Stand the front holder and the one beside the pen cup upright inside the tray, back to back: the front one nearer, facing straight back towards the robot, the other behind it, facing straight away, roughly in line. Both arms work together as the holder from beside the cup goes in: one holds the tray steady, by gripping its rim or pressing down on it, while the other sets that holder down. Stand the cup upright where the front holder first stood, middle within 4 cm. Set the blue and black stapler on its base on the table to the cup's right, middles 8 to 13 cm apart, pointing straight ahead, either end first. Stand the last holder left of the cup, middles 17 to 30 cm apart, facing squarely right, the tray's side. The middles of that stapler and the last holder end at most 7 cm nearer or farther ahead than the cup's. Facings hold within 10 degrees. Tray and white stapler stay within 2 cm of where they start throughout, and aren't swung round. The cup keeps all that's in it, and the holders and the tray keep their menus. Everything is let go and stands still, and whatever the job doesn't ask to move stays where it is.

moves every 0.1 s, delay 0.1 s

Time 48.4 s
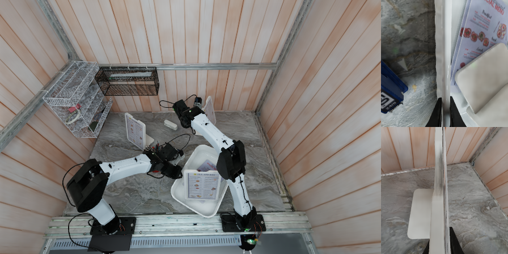C551 R519665399547559565588473461014 L487707332549587501579457456010

R500505500
R500504500
R499504500
R496493506498487499490
R493482511496475499490
R499468508496463500490
R504449503499456502490
R505442493502451503490
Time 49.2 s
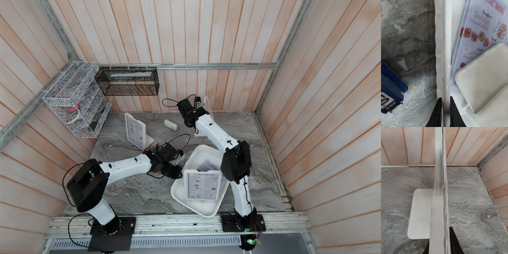C551 R522663400533564569594468486014 L487707332549587501579457456010

R501444488504448504490
R493458482503445503490
R488471477502443503490
R486481469502442503490
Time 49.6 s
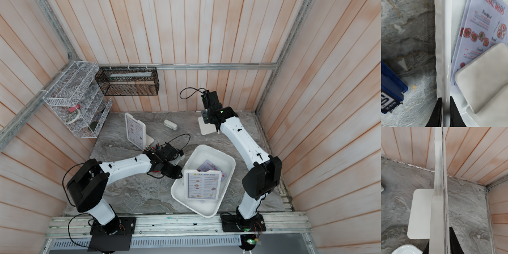C551 R530649394501565576592470524014 L487707332549587501579457456010

R485483461503441504490
R486483450505441505490
R487483441505441506490
R489489431504442506490
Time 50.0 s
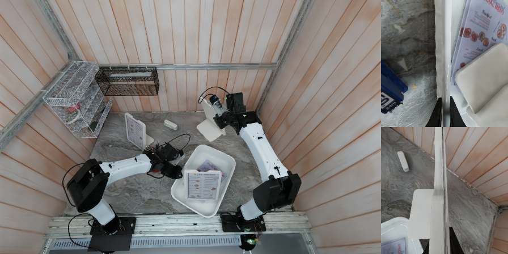C551 R536647384469567568574472561014 L487707332549587501579457456010

R490494425504443506490
R488501423504446506490
R485505423504448507490
R480510429504451509490
